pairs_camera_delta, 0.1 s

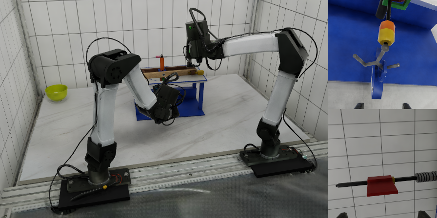R 124 -277 1211, 3 -39 92, -2 92 39, 64. L 14 13 1253, 11 -1 99, 94 -33 -10, 33. Camera 685, 0 -87 -49

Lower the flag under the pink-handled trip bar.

R: position x=+0 y=+0 z=+0 rotation rx=-0.1 ry=+0.0 rz=-0.1 grip=+1 | L: position x=-3 y=-3 z=-15 rotation rx=+0.2 ry=-0.5 rz=-1.0 grip=+1
